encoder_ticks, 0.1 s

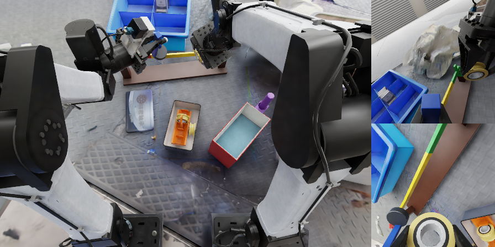R joints 10 115 86 -33 -12 66, 474 -43 196, 42 29 -86, -68 -52 -52, 45. L joints 6 111 52 44 54 36, 471 81 255, 65 -74 -15, -72 -55 -42, 16. Camera 56 4 659, 39 0 -92, -1 -100 0
2165,3351,3028,1673,1912,2797,45,2119,3308,2638,2554,2667,2460,16

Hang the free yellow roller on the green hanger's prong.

2156,3304,2990,1699,1968,2627,31,2130,3267,2665,2482,2500,2376,0
